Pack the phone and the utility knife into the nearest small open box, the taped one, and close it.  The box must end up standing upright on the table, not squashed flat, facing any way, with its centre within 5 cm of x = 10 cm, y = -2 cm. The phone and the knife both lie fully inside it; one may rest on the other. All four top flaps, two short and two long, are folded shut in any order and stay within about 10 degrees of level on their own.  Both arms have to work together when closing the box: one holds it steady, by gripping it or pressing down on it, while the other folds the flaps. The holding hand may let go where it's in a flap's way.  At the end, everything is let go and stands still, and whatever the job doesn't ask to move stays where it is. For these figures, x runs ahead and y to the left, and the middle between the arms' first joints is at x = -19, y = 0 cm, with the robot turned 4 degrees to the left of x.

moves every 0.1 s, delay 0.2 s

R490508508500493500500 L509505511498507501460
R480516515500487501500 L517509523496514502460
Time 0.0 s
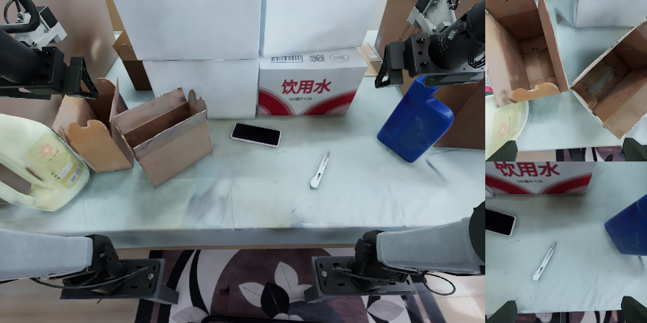C553 R577563347502588548600497501092 L415567341503589545600496502092

R479516516500486501500 L517509524496514503473
R474517517500482502500 L519505528498517504490
R471518520501480502500 L521498531501519505495
R472516517501481502500 L519495529502517504500
R471518517500480502500 L520499530501518504500
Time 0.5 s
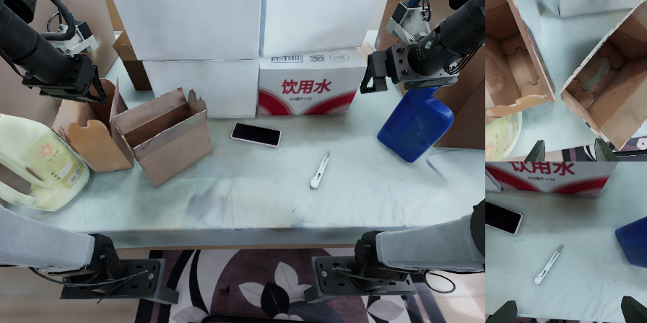C553 R572569352496588547599497512092 L421574347508594534599496488044

R469519519501478502500 L522500532501520504500
R471517517501480502500 L521499528501518504500
R469519516500479502500 L522502528500519504500
R467519517501478502500 L523503530500520504500
R470517515502480502500 L521501528501519504500
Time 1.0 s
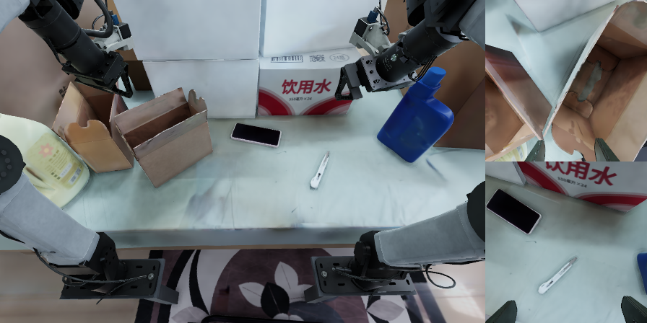C553 R562578359485588544594499534092 L429579359511596527594498467044

R469520515501480502500 L522505528500520504500
R468520516501478503500 L524505529500521504500
R470518514501480503500 L522504527501519503500
R469521514501479503500 L524508527501520503500
R467521515502478503500 L525509528501521503500
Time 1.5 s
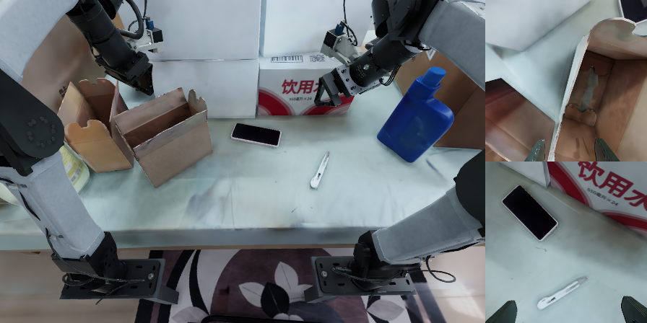C553 R552586367475588540584500554092 L437584369513598518584499446044

R469518513502480503500 L523507526502519502500
R468522513501479503500 L515503517502513501500
R466522514502477503500 L507496509503508500500
R470519512502479503500 L504490506504505500500
R469518513503478504500 L504490505504504500500
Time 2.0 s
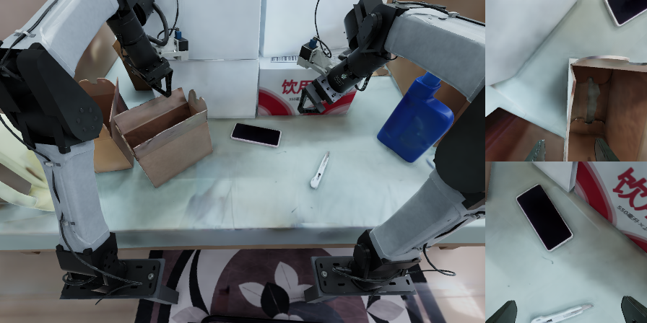C553 R542595373465588533571501571092 L444591377513599511572499431044

R467515517506477505500 L504493505504503500500
R471510516506480505500 L504496505503503499500
R470511516506478505500 L504496504503502499500
R469511519508476505500 L503497504
R471517518508476505500 L503498503
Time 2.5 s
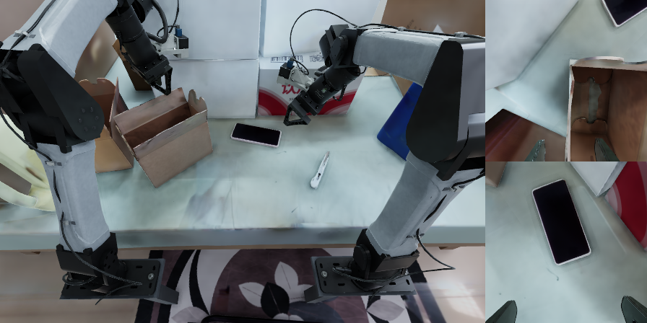C553 R533608376457588522553505585092 L444589377513598513570500429044

R476521513507478505500 L502498501
R482514510506483505500 L501498500
R485509508506488505500
R487507507506492505500
R489508504504494504500
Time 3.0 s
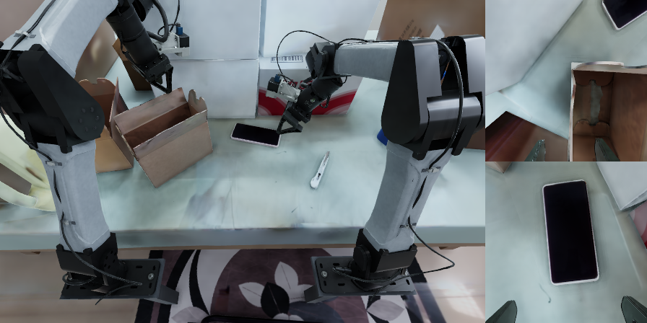C553 R527619379452586514534504594092 L445589378513598514570501428044

R490513498501495503500
R491514497500495503500
R491513497499496503500
R491512497499496503500
R491512497500496503500
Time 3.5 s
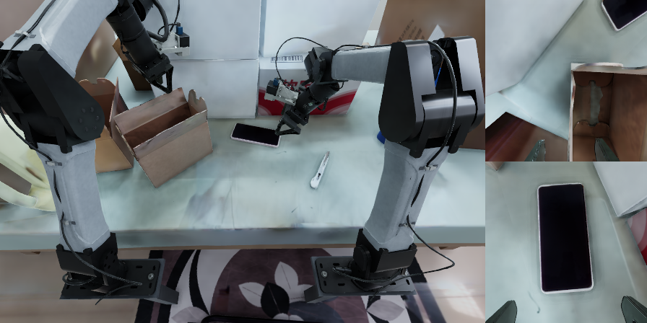C553 R526622381450585517531500595092 L445589378513598514569501428044

R491512497500496503500
R491509497499496503500
R491506497499496503500
R491503497500497503500
R491502498500497503500
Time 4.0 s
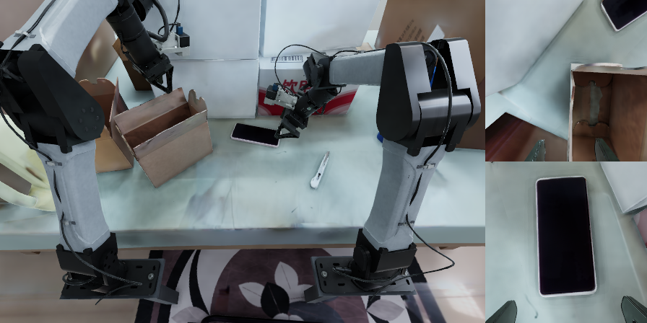C553 R526626381450585516530500595092 L445589378514598514569501428044

R491501497500497503500
R491500498500497503500
R492501498500497503500
R495501499500498502500
R498502499
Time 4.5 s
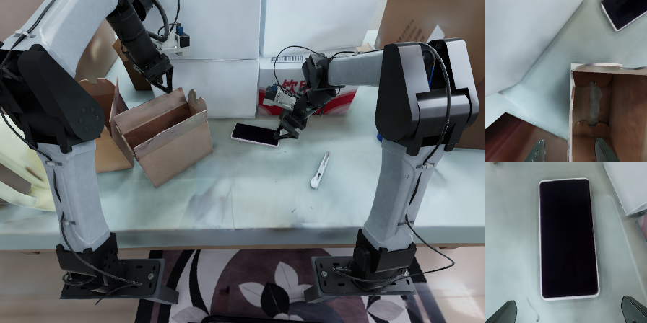C553 R525626381449584515529500596092 L445589378514598514569501428044

hold
hold
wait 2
R498504503 L500504500499500501500
R497507505500499500500 L501509501498500501500
R497515504 L500523501495500502500
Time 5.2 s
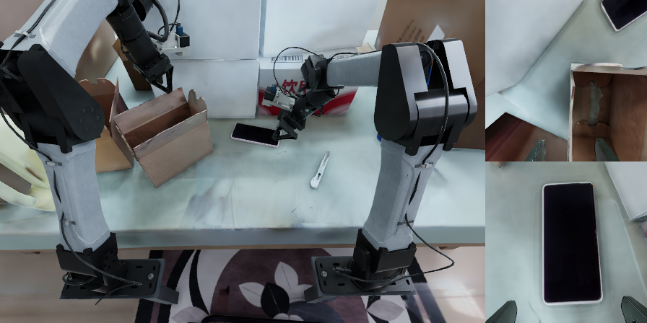C553 R524626380447584515528501596092 L445589379514598514569501428044

R498518505 L500536499491500504500
R499512503 L500534496490500504500
R499513498 L500535497492500504500
R499512497 L500538499493500504500
R499512496 L499539496492500504500
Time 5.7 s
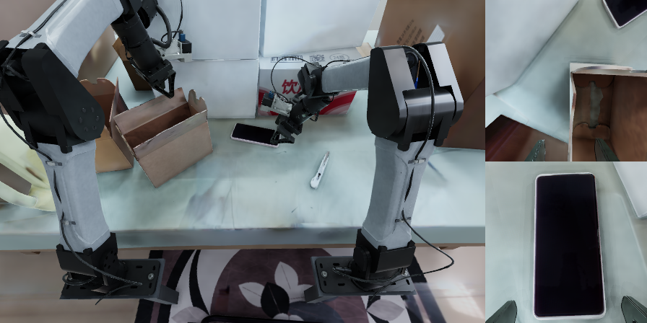C553 R523633382447584514527501596092 L445593379513598512569500428044

R500510496 L498527496494500503500
R500508497 L499523496496500503500
R500506498 L499521496497500503500
R500505498 L498519494496500503500
R500505497 L498514495497500503500
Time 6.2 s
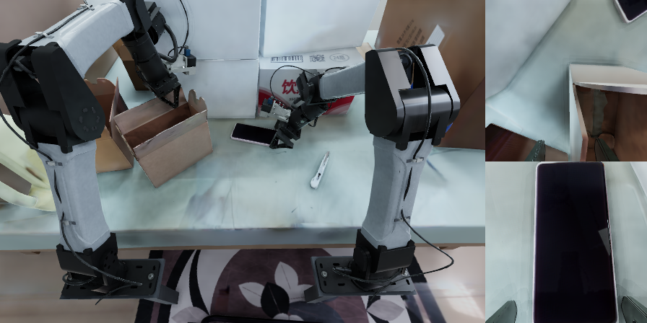C553 R523637381447584514527500596092 L446603380512599508569497428044

R499505498 L499512496
R499505498 L499513495
R500505498 L499512494
R500504498 L499507495
R501504497 L498503495
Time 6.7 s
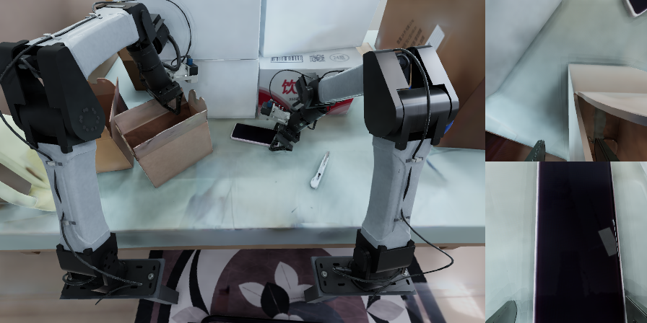C553 R522639380447583515526500597092 L446609379512599506569496428044

R501504497 L498501496
R501503497 L499501496
R502504497 L499501496
R502503497 L498501496
R501503497 L499500497
R501503497 L499500498
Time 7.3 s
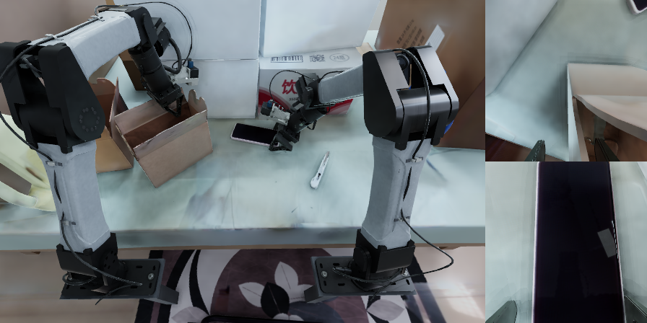C553 R522639380446583515526499597092 L446610379511599505569496428044

R502503497
R501503497
R501503497
R501503497
R501503497498501499460 L500500499500500500460
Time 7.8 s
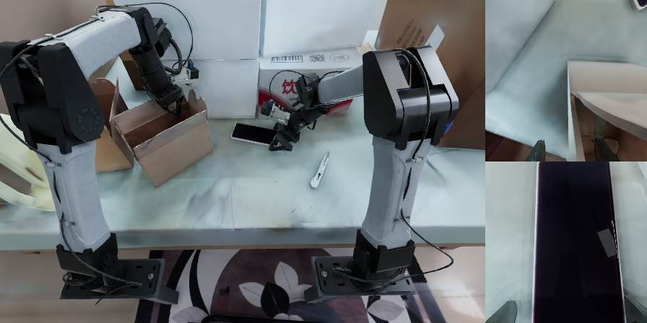C553 R522639380446583515526499597092 L445610378509599505569497428044

R501503497498501499460 L500500499500500499460
R501503497498501499460 L500500500500500499480
R501503498499501499460 L501504500
R501503498499501499460 L501504500
R502503497 L502504500
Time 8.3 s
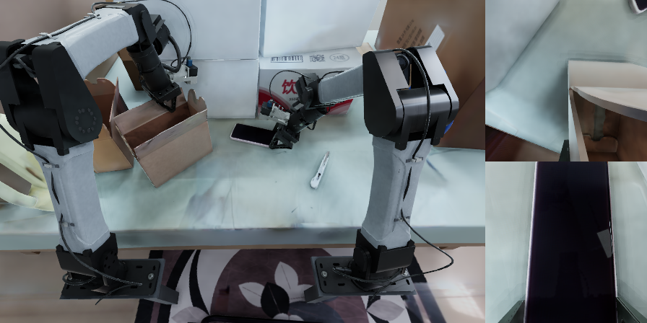C553 R522639380446583515526499597076 L445608378509599507570499429002

R502494497 L502504500
R502485497 L501504500
R501470498 L501504500
R501456501 L502504500
R501450510505501499490 L502504501
R502439515510505499490 L504497502
R504428516512509499490 L507491503
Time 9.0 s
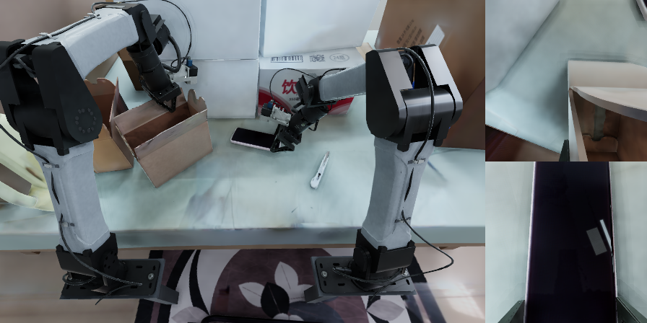C553 R523637374447585506527510596076 L445608378509599507570499429002

R501432518514508500490 L507492507
R500426518515509502490 L509490509
R498437517514507503490 L507494507
R501432510512509502490 L509493506501498500498
R504427506512510502490 L511493504500496501498
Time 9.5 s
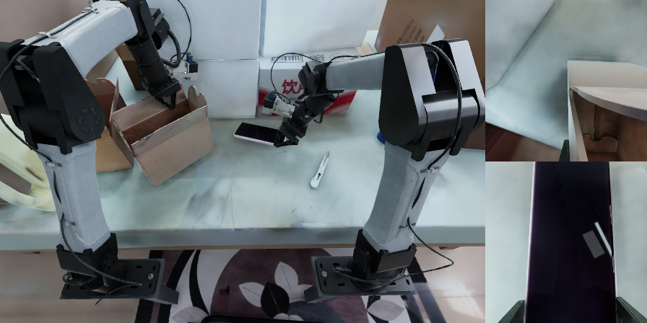C553 R526628372454588508536510593076 L446604377510599505569497428002

R505420502513512501490 L513491502500493501498
R502430509515508503490 L509495505501494501498
R500441511514506503490 L505498506501495501498
R503442506512507503490 L505501503500491502498
R506435500512509502490 L510502500499487502498
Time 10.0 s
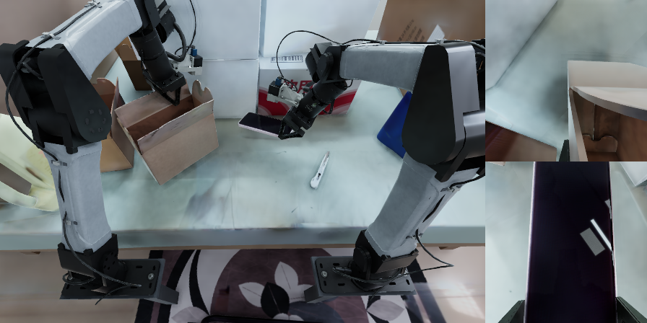C553 R528615368458590514547509588076 L450600376510599505571496430002

R508422497514511502490 L514503497499483503498
R504429504516508503490 L509503498500486503498
R501440510516506503490 L504503499500489503498
R503441505514507502490 L503503498500487503498
R507435496512510501490 L507503497501485503498
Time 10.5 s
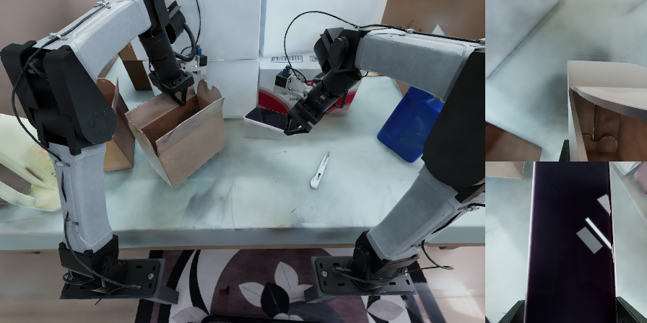C553 R532605363463591516557509582076 L455600374509599504579495439002

R509423493515512502490 L511502494501483503498
R505428502518509503490 L507499496502486502498
R503440506517506503490 L502495498503489502498
R505443500514507502490 L502492498504487502498
R509439491512509501490 L506491495504485502498
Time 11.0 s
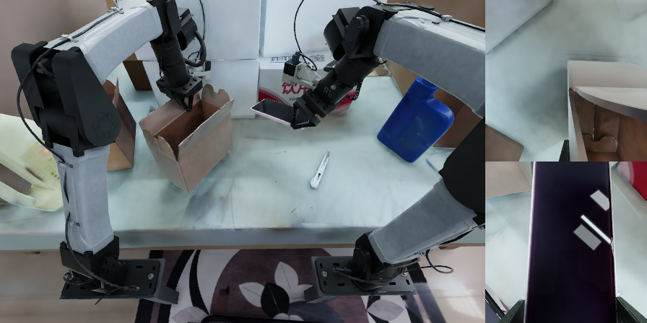C553 R535595357467592520566507575076 L460603372507600503587495451002

R511428488514512501490 L510491493505482502498
R508430495517510503490 L508492495504485501498
R504443502517506503490 L509492492504481501498
R502458505515503503490 L511493490505476502498
R501466505513501502490 L515493485505472502498
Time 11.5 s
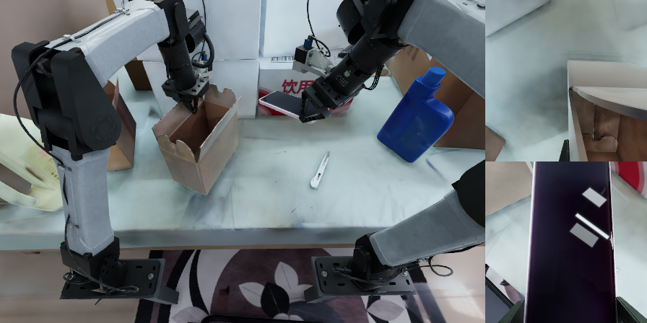C553 R539585352472593523574506567076 L464603370506600504593496465002

R501466505513501502490 L516492483505470502498
R500466505513500502490 L514492482505468502498
R500466505513500503490 L511492482505467502498
R499468504512500503490 L510492480505466502498
R500476503509500502490 L509492479505466501498
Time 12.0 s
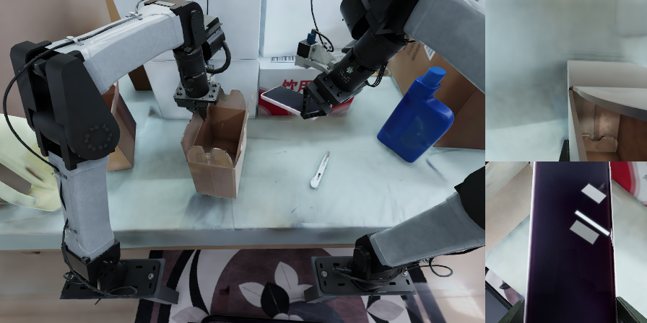C553 R539582352473593526575504566076 L473603362502600506600498493002

R500488503505500501490 L508493478505466501498
R500498503 L507493478505467502498
R500502502 L505494477505467502498
R500502502 L502494476505467502498
R500502502 L498496476505467502498
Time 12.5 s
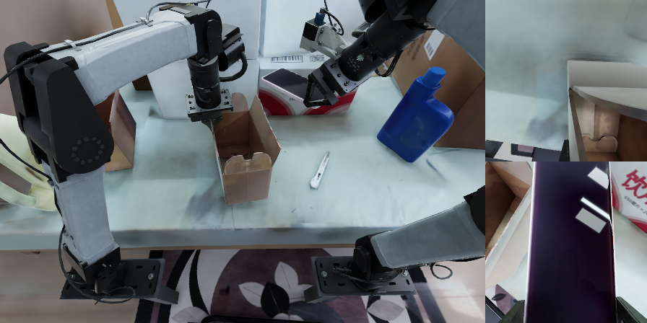C553 R539575353471589535575499566076 L480603352498600507596500529002

R500502502 L497496479505467502498
R500502501 L495496487505475502498
R500502501 L495502493505480502498
R500502501 L493506496504484502498
R500502501 L494506497504487502498
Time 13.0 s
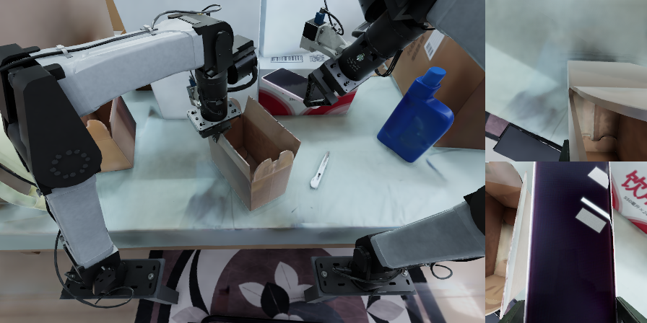C553 R539575353471589535575499566076 L482603342495600507581501559002

R500502501 L496505500505491502498
R500502501 L496503502505495501498
L496503503505497501498
L495504503505498501498
L496506503504498502498
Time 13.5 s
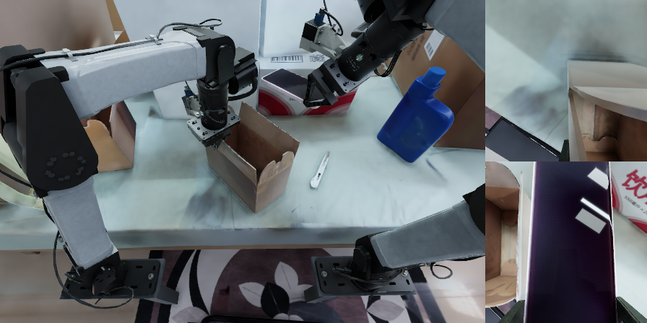C553 R539575353471589534575499566076 L482607340493600505574502568002

L496506503503498502498
L496506503503499503498
L497505503503499502498
L497505503502499502498
L497505502502499502498
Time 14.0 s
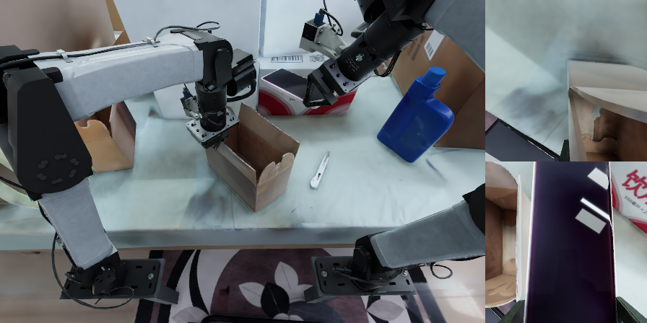C553 R539575353471589534575499566076 L481608341493599508573500568002

L498504502502499502498
L498504502
L498504502
L498504501
L498503502501500502514
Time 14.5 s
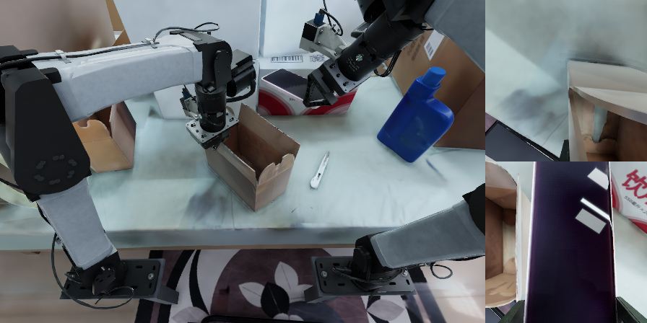C553 R539575353471589534575499566076 L481608341493599509573499569002

L499503502501500502510
L499503502501500502506
L498502501
L498502500
hold
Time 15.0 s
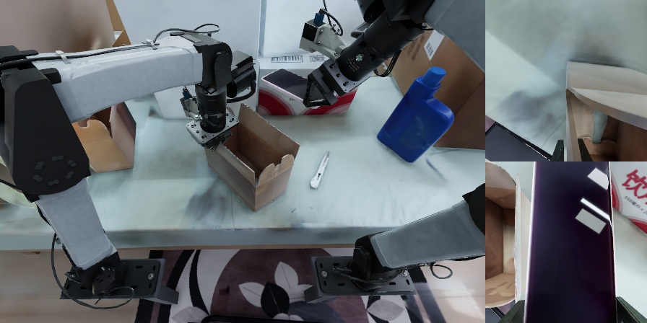C553 R539575353471589534575499566076 L481609341493599510573499569012

L501491499
L502481499501500499500
R494501495 L504472500503500495500
R489502491 L507467503506500491500
R478504481 L505471502508500488500
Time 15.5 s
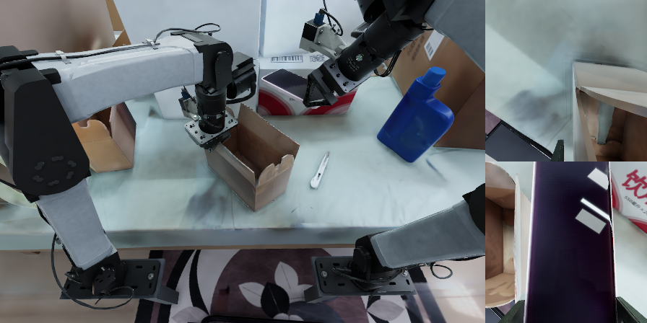C553 R539575353471589534575499566076 L480608340490599509573501569012

R472507472 L504473501510500485500
R471506466 L502477498509501484500
R482502474500503499490 L499486494505501488500
R484502476500505499490 L499491494504501488500
R482505475500505498490 L498493495504501487500
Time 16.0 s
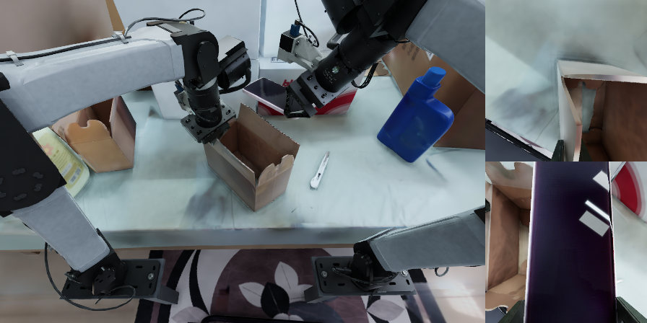C553 R527577346469589532572500569076 L482601341502598519572485568012

R476507469500504498490 L496491495505502486500
R485504476501504499490 L495489496504502488500
R486504478502506499490 L496490496506503486500
R484505478502506498490 L496492496508503483500
R489505481502505498490 L495492495506503486500
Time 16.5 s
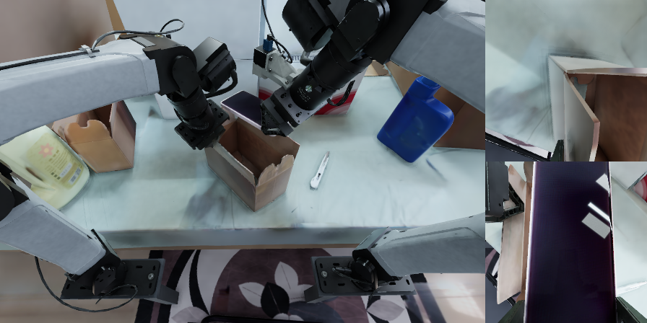C553 R515578336468590531571501570075 L482602340515595526569471566012

R498507489501506497490 L495491494506504485500
R505508497502507497490 L498493496509504482500
R507515498498505493490 L496495494510505480500
R507522498494503490490 L496494492510506480500
R507532499489502485490 L498494493506505486500
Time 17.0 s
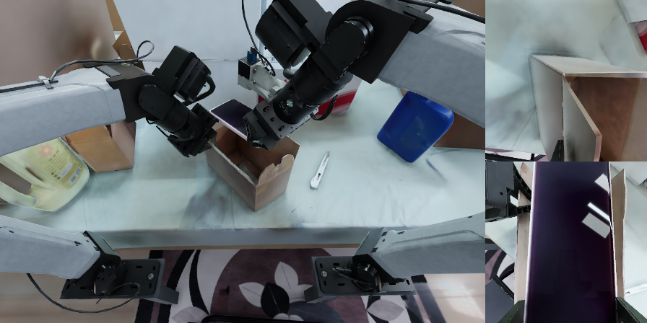C553 R509580331469590531573502568075 L481602340534586538561449560012

R505538501486501482490 L500494493502505492500
R504537502485501482490 L501493496501504495500
R502531504486501483490 L500492498501503496500
R501529505487500485490 L500491499502503497500
R501529505488500486490 L500490500502503497500
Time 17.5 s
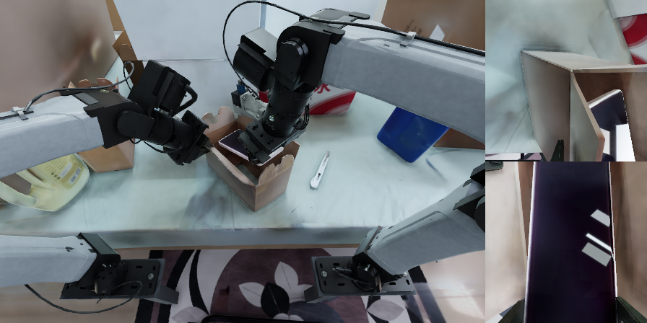C553 R511596329490599511574500567075 L480603338545579542556439556012

R502521503491500489490 L500492500502502497500
R503517503493500492490 L500495500
R502513503495500494490 L500497500
R502512503496500494490
R503511501496500495490
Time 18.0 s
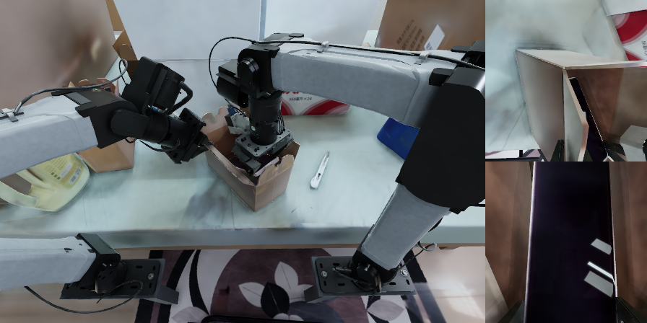C553 R510608330506600495574499567075 L480600338548577542555436554012

R503508501497499496490
R503506501498499497490
R503507501498499497490
R504508501498499497490
R504509501498499497490
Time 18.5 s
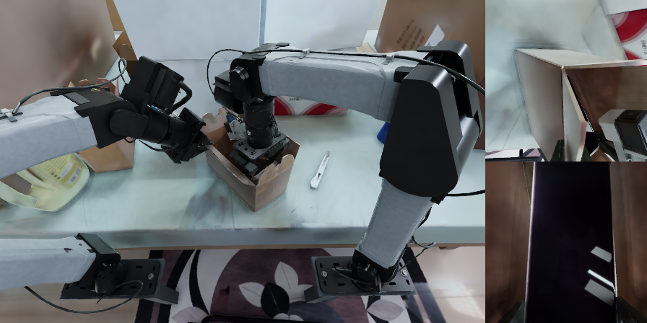C553 R510613330510599490574499567075 L480600338549577542555436553012

R504509501498499497490
R505507500498499497490
R505505499499499497490
R505503499499499497490
R506503498499499497490
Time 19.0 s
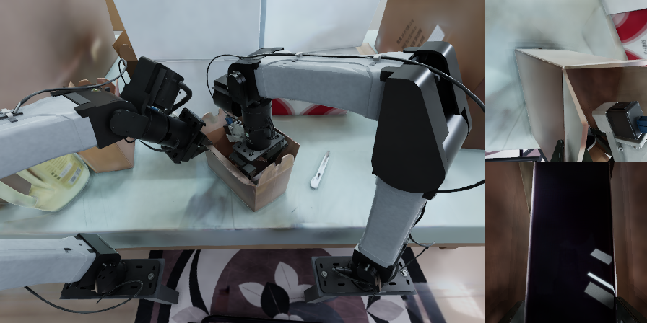C553 R510615330511599489575499567075 L480600338549577542555436553012

R506502498499499497490
R506503498499499497490
R506503498499499497490
R505502498499499497490
R505502498
R504502499
R503501499
R503501500
R503501500
R502501500
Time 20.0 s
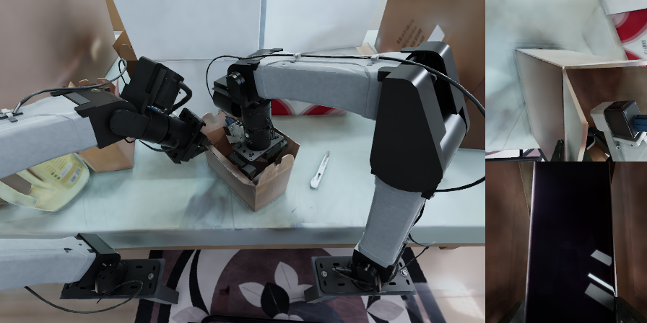C553 R510615330511599488574499567075 L480600338549577542555436553012

R502501500
R502501500
R502501500
R502501500
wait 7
R501501500500500499514 L500500500500500500487
R501501500500500500506 L500500500500500500487
hold
L501498501
L501498501
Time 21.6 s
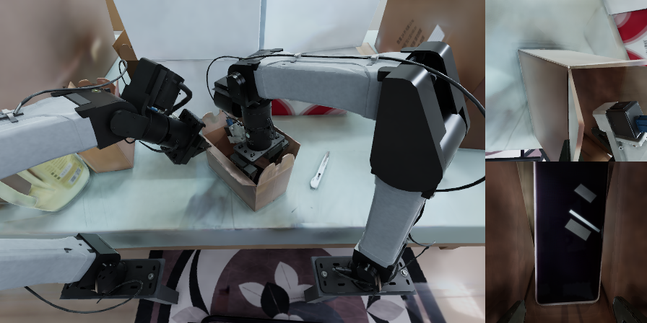C553 R511616330513599488574499568077 L480601338548577541556436554002

L501498501
R499493499502501502500 L501498501
R499486499504501504500 L501498501
R499471500509501508500 L501498501
R499457500513501511500 L501498501
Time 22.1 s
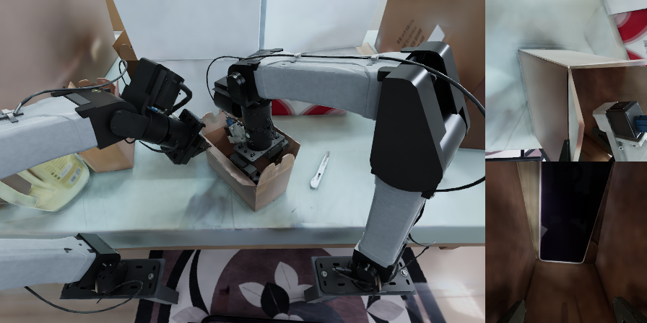C553 R511616330513599489574499568077 L480601338548577541556436553002

R497452501514502513500
R496448501513505512500
R496448501510508509500
R493444505511510509500
R497441512513512511500
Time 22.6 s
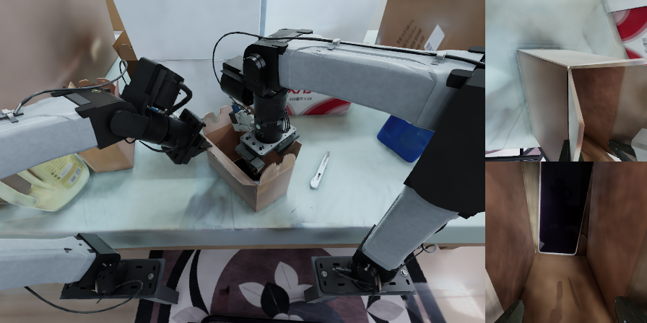C553 R514604330508600498575495566080 L480600337549577541555436553002

R504441514514514511500
R509445514513515510500
R515452519513517509500
R521459522513519508500
R517467518511516507500
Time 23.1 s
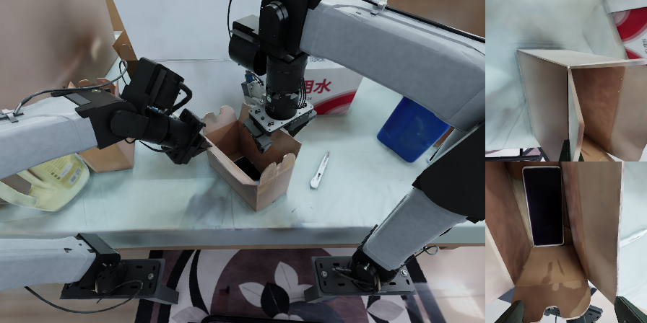C553 R519589333506600506584491553080 L480601338549577541555436554002

R519472517511517507500
R521475518511520506500
R526480518510523506500
R527484517510524505500
R526492514510525505500
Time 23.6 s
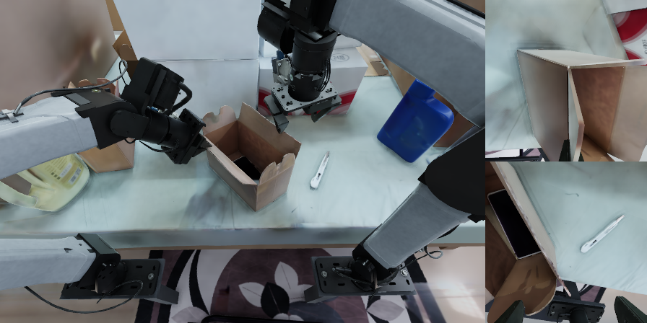C553 R530584341510599511595487530080 L480601338549577541555436554002

R526499510509525505500
R526509506507525505500
R526514504507525505500
R524518500507524505500
R522520499507523506500
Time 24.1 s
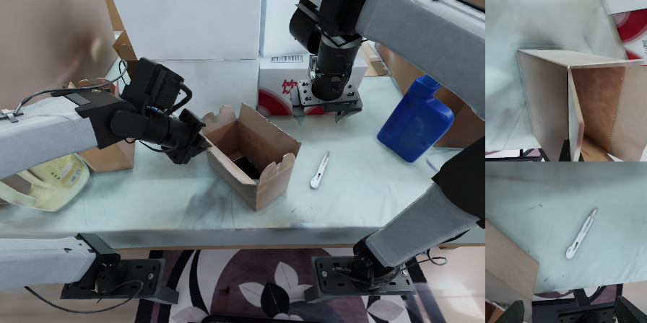C553 R544589345514598514599486497080 L480601338549577542555436554002

R516514499507518506500
R512516498507517506500
R509521497507516506500
R509524496507516506500
R506527496506515506500
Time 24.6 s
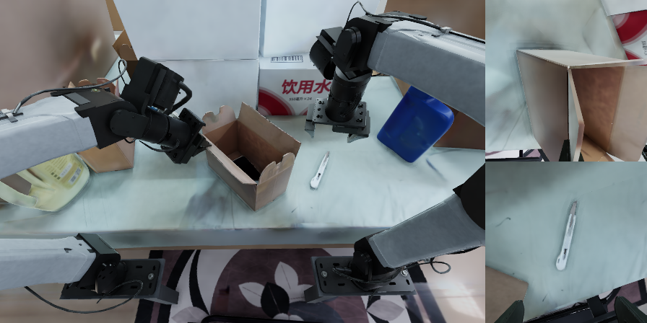C553 R555602344516598513595489470080 L480600338548577542555436554002

R502526498507513506500
R499523499507511506500
R497513501506509505500
R496508504506506505500
R494506507506504505500
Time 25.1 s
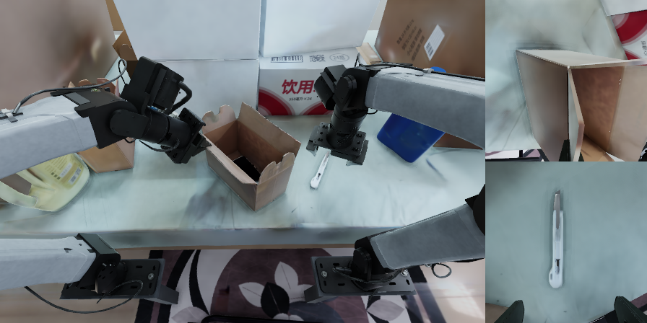C553 R559617340516598512589491455080 L480600338548577542555436554002

R494506506505502504500
R494504506505501504500
R494503506504501504500
R494502506504501504500
R493502507504500504500
